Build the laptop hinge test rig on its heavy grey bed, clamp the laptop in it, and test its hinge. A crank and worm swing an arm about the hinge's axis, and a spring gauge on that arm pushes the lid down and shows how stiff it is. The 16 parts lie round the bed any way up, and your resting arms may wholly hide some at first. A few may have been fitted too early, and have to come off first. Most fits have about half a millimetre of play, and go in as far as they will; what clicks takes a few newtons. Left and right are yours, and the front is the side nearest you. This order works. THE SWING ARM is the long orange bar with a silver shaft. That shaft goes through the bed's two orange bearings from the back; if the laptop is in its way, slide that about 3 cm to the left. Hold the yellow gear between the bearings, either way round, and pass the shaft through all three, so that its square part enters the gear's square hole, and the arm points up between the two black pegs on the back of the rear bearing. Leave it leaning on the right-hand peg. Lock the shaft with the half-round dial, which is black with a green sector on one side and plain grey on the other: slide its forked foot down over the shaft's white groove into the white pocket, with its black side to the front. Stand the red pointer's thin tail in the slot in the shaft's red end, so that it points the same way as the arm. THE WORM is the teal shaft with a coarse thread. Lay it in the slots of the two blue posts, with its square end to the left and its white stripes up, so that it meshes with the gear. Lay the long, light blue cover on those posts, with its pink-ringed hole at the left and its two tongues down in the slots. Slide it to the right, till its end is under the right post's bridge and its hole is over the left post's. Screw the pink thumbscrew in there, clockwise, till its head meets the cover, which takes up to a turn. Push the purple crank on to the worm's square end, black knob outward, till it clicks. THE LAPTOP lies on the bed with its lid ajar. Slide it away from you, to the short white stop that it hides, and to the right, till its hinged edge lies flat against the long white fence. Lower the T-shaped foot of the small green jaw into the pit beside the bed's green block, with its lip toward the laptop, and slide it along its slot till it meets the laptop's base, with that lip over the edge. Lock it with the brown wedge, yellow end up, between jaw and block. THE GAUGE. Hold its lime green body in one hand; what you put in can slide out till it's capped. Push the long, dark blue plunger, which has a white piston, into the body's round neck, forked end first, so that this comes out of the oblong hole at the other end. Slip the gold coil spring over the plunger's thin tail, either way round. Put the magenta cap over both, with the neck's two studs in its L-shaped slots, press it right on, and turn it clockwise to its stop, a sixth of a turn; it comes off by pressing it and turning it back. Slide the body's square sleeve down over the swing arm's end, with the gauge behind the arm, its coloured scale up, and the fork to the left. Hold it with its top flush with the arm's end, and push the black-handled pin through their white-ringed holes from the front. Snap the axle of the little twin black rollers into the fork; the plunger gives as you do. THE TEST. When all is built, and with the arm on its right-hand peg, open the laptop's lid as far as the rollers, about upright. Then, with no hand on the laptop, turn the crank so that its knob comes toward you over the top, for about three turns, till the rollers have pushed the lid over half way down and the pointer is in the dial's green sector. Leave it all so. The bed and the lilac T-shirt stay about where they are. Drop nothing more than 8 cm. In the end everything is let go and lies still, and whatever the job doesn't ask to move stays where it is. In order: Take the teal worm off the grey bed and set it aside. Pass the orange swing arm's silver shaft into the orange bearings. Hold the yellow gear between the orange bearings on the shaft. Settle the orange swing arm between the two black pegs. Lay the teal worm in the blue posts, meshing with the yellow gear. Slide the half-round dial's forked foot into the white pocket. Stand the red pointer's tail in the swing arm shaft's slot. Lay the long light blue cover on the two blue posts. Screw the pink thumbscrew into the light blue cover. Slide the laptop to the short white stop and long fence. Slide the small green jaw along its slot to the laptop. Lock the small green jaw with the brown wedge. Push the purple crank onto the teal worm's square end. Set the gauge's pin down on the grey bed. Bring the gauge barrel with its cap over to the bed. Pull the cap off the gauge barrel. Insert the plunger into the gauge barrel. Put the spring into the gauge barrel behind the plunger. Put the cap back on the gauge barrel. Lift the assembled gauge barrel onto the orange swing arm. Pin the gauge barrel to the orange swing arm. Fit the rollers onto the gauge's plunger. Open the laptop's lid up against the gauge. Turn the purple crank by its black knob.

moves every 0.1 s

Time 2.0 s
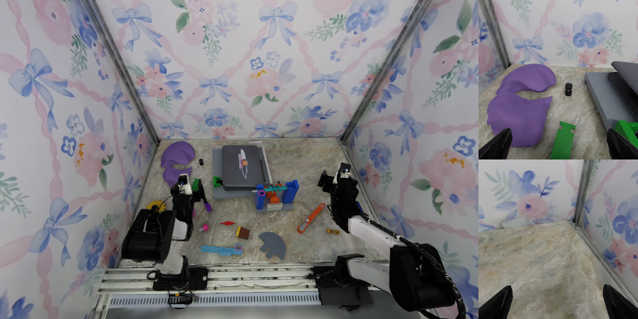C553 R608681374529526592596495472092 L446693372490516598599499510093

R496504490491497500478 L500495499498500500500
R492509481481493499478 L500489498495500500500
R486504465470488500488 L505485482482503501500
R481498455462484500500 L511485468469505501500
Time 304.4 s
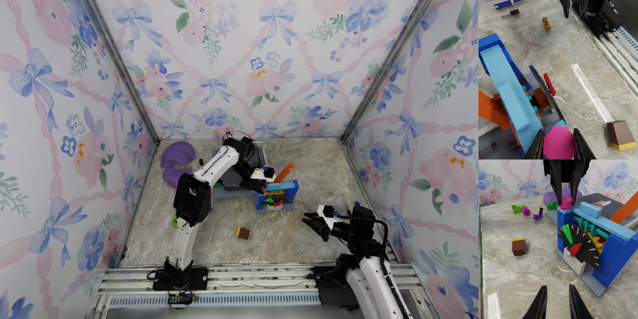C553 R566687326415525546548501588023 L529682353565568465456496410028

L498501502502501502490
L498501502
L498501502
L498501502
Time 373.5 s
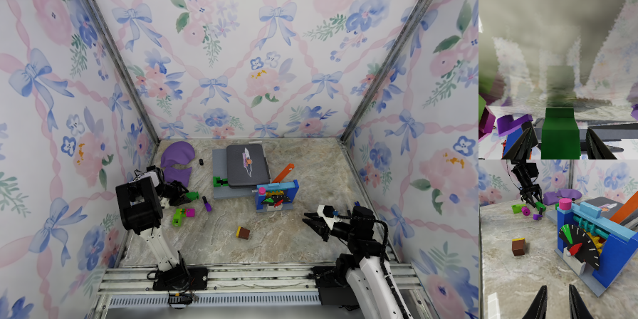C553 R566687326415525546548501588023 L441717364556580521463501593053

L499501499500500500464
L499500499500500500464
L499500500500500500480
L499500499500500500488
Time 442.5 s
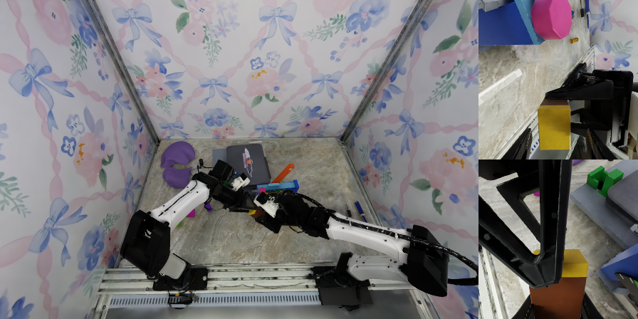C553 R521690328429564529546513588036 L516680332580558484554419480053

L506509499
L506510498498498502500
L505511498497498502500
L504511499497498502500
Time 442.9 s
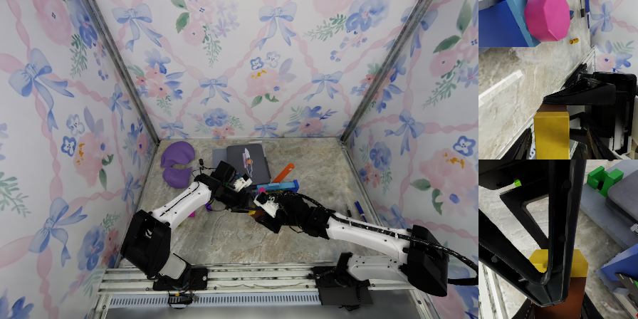C553 R521690328429564529546513588036 L518681332580558485555419479053

L502509500497498501500
L501508499497499501500
L500508499497499501500
L500508499497499501500
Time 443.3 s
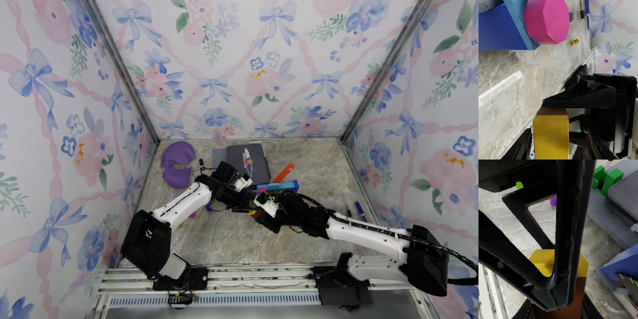C553 R521690328429564529546513588036 L518681332580558485555419479053

L500508499497499502500
L499508498497499502500
L499507498497499501500
L499504498
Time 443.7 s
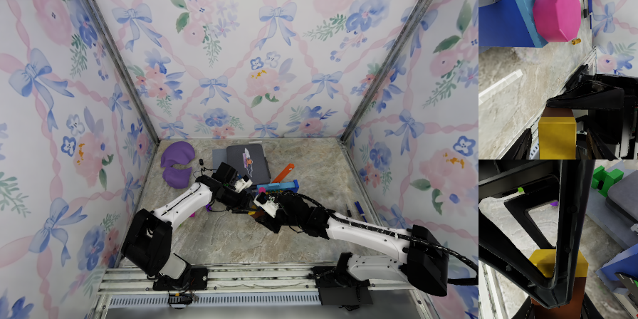C553 R521690328429564529546513588036 L518683331580558485556419482053

hold
hold
hold
L500499500500500500463
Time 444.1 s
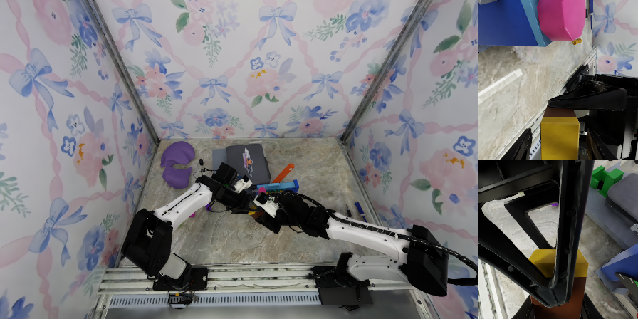C553 R521690328429564529546513588036 L518683331580558485556419482045

L500499500500501500463
L500499500500501500480
L500499500500501500488
L500499500500501500488
L500499500500500500488
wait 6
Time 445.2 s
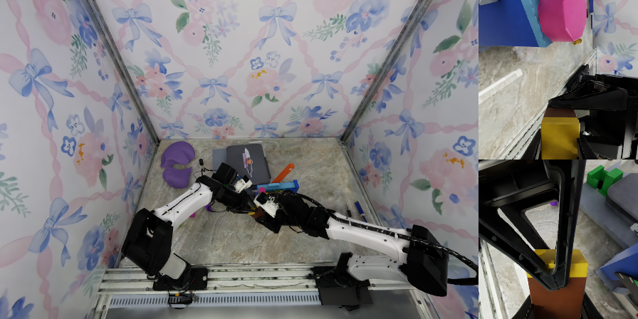C553 R522690328429564529547512588036 L518683332580558485556419482030

R500499500500500501514
R500499500500500501514
R500500499500500501511
R500500499 L501498501
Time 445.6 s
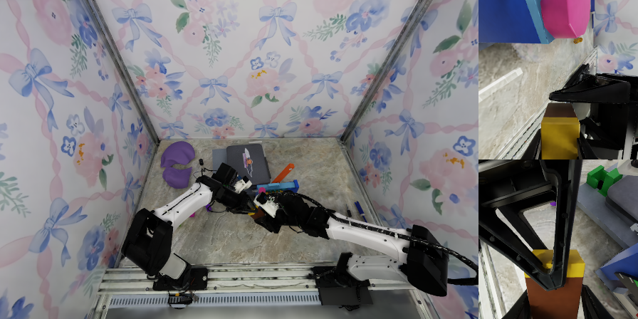C553 R521690328429564529547512588048 L518684331579559484556419483030

R500500500 L501498502
L501498502
L501498501
L501498501
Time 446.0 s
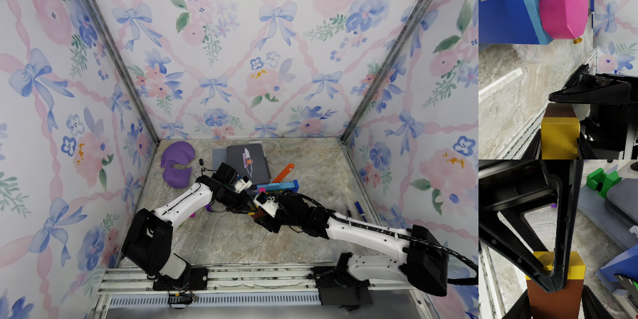C553 R521689328428563529547512588048 L518683331579559484556419483030

R501501499
R501502499
R501502499
R501502499
R501502499
R501501499
hold
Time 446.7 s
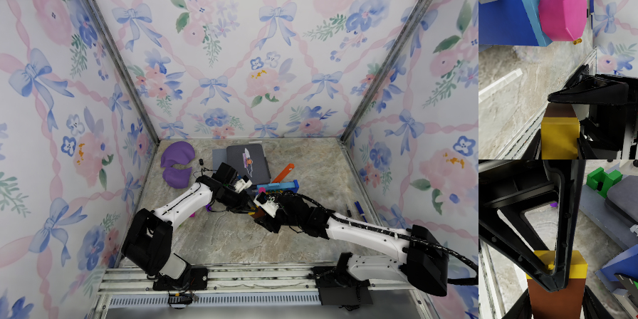C553 R521690328428563529547512588048 L518683331580559485556419483030

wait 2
R503499498
R505498497499500499500
R507496496
R509496495
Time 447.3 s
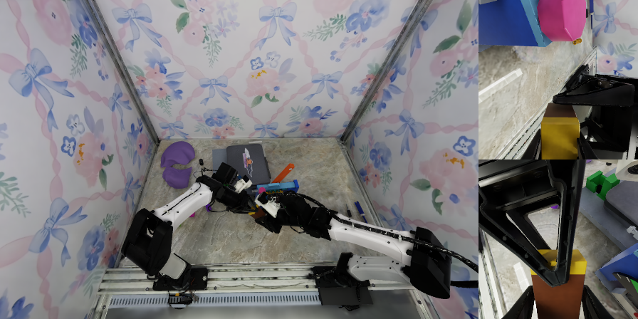C553 R522688328428562530546512588048 L518683331580559484556419483030

R510497495
R510497496
R509498496
R508499496499499497500
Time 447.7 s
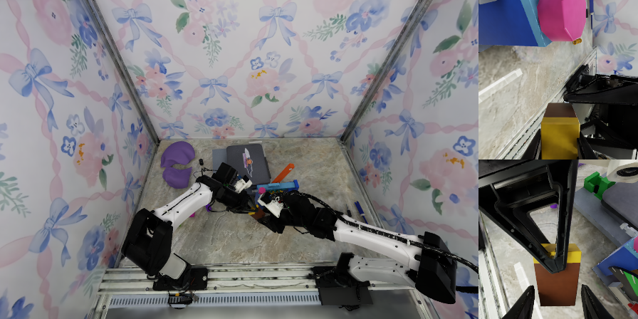C553 R524686327428562530547512587048 L518683331580559484556419483030

R505497494
R504495493
R502494493500499498500
R501492495
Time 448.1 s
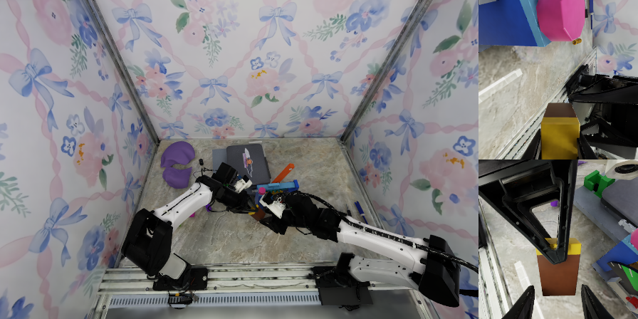C553 R526685326428563530547512587048 L518683331580558485556419482030

R498489494502501499500 L492501510507502502490
R496486494503501499500 L483502519515504503490
R493481494504503500500 L470504533526509507490
R491478496504504500500 L459509542532513511490
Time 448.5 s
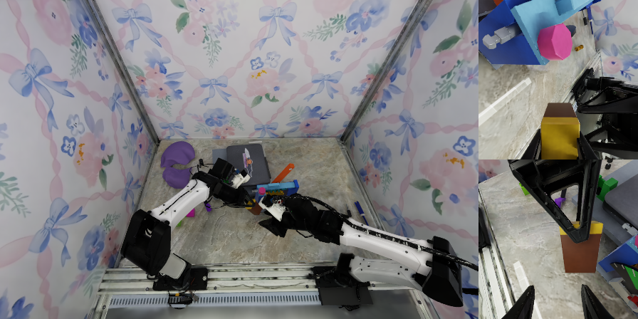C553 R525682323428562531546509588048 L514680338578562493557425467030

R486474495506507501500 L451512549536519516490
R483471494507509501500 L447517550536524520490
R477466491509511504500 L445519550534530523490
R473463492510514506500 L444519548532534524490
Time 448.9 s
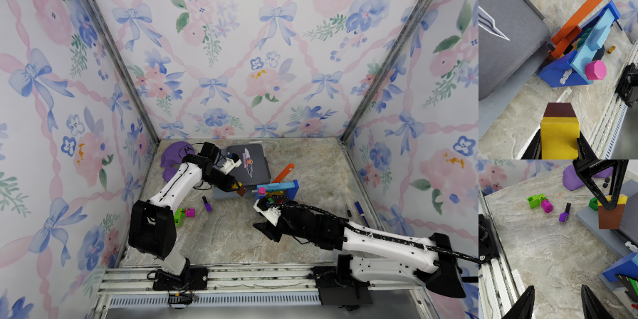C553 R518673317427557538548504587048 L499679358567574507558455432030

R471465493510516508500 L444518547527538525490
R470466496509518511500 L444519544523541526490
R470470499509520514500 L448519543519541524490
R470473501509520516500 L451521540515539523490
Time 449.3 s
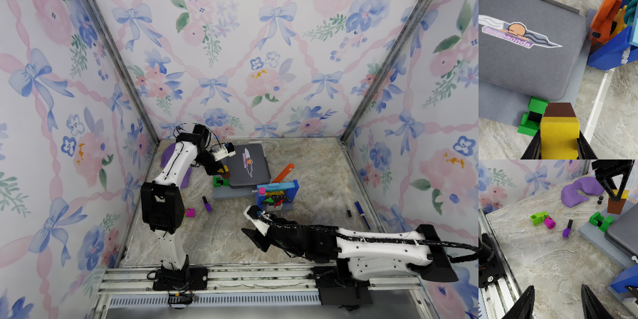C553 R508667312428548549557501582048 L484679378551585513537492407030

R469484503509520516500 L464529525508531518490
R469492504509520516500 L476538512502523513490
R474501507508518514500 L488539495496515509490
R479508508507517512500 L495535491494510505490
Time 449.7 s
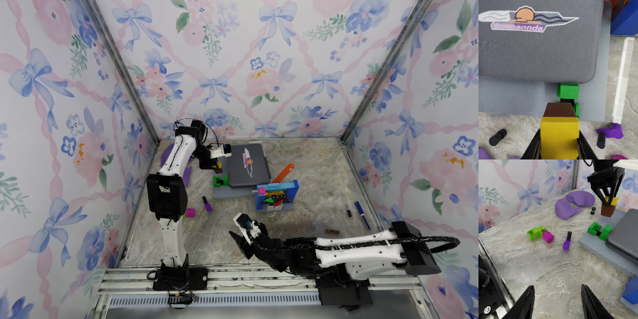C553 R499670310431537562567501574048 L477684385543590512517505402030

R484517511506516510500 L497528490493506503490
R486528511506515508500 L497524491493504502490
R488536510506513505500 L498521493493502502490
R488538508506512504500 L498521493493502502490
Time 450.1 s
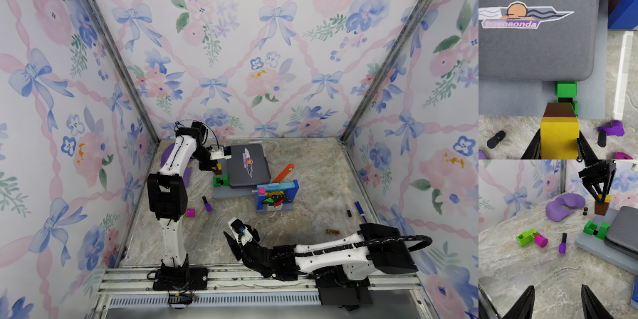C553 R494681313437531571575499566048 L477685384542590510514504401030

R490529506505510504500 L498521493493501502490
R492520505504508504500 L498521493493501502490
R497508503503506504500 L498519493493501501490
R499502502502505503500 L499512495495501501490
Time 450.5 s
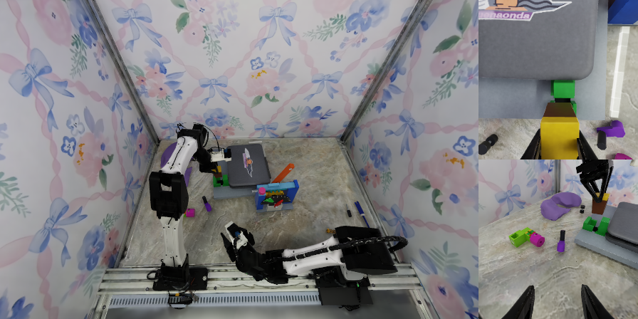C553 R491687314440528575578499562048 L477690384541591506513500401030

R501501501502504501500 L499504496
R501504500502503500500 L499499497
R501505500501503499500 L499498497
R501505500501503499500 L500498498
